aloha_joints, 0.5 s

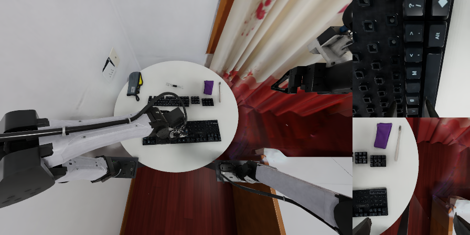R joints -13 78 98 -85 -6 -12, 273 -352 315, 46 2 -89, 2 -100 -1, 92. L joints -56 100 60 -50 1 29, 163 66 39, 1 -2 -100, -100 -8 0, 29. Camera 54 -3 573, 38 2 -92, 3 -100 -1
[-0.981, 1.741, 1.047, -0.870, 0.013, 0.515, 0.31, -0.227, 1.353, 1.718, -1.483, -0.111, -0.214, 1.00]

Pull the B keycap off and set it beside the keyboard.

[-0.980, 1.758, 1.042, -0.867, 0.011, 0.516, 0.20, -0.227, 1.353, 1.718, -1.483, -0.111, -0.214, 1.00]
